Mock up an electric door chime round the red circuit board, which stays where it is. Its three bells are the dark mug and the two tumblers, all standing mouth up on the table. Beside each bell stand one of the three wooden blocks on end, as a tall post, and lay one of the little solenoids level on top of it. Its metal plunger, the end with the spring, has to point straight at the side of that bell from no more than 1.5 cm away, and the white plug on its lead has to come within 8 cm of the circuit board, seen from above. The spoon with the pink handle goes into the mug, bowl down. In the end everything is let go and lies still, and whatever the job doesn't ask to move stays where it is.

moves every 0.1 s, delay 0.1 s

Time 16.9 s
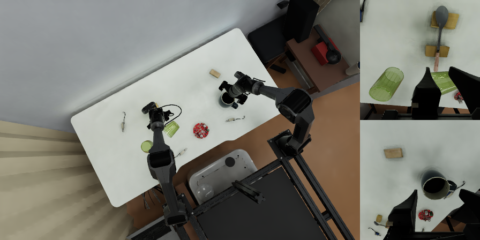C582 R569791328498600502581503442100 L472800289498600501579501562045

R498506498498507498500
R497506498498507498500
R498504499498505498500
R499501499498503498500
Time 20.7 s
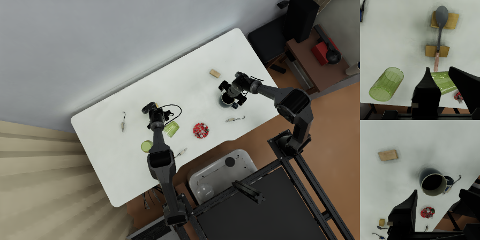C582 R569789325502600497575496434100 L472800289498600501579501562045

R500498501
hold
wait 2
L499508499497500498500
L498516498494500496500
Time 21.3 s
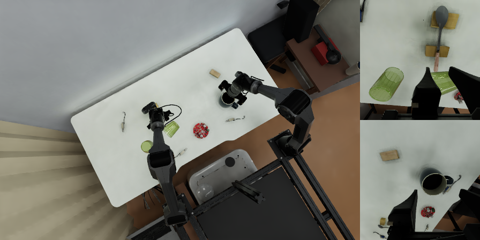C582 R569788326502600497575497434100 L472800289498600501579501562045

L497521495491500495500
L496523492489500494500
L494519492490500494500
L495514493492500495500
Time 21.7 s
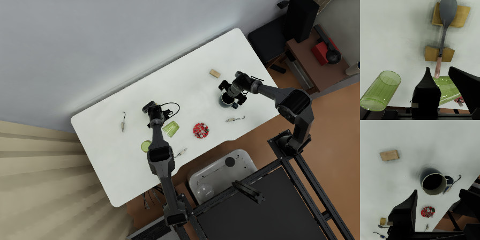C582 R569788326502600497575497434100 L472807290502600494578502562045

L497508493495500496460
L498503494497500498460
L498501495498500499470
L498500496499501499490
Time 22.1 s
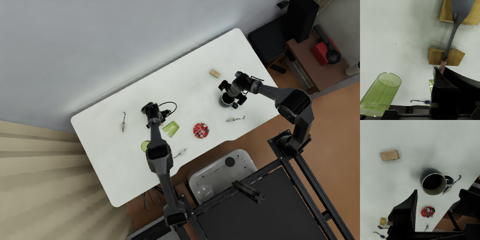C582 R569788326502600497575497434100 L471809289506599490578502563011

L498500496498501499490
L498500496498500499490
R507498503500503501462 L502490500501501500490
R513496507501505501462 L507481504504501501490
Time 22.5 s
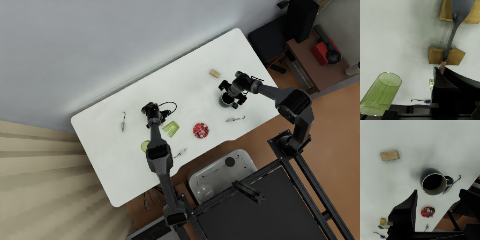C582 R569788326502600497575497434093 L471809288506599489578502562011

R524492512501508501477 L516473508506498499490
R531491515501511501500 L525468514508495497490
R526493512501509501500 L526474513507495497490
R528493513501510501500 L529479512506492495490
